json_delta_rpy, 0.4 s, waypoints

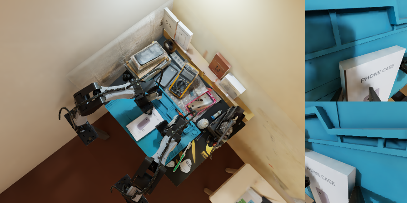R 336 -40 16, 1 49 -87, -1 -87 -49, 0. L 332 64 27, -3 -50 -87, 0 -87 50, 35. Camera 205 -138 1392, 13 16 -98, 78 -62 0

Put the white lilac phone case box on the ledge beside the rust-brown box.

{"right": {"position": {"x": -6.6, "y": 13.4, "z": 0.2}, "rotation": {"roll": -1.0, "pitch": 1.9, "yaw": -1.7}}, "left": {"position": {"x": -1.1, "y": -10.0, "z": 0.4}, "rotation": {"roll": 0.6, "pitch": 0.4, "yaw": -0.3}}}
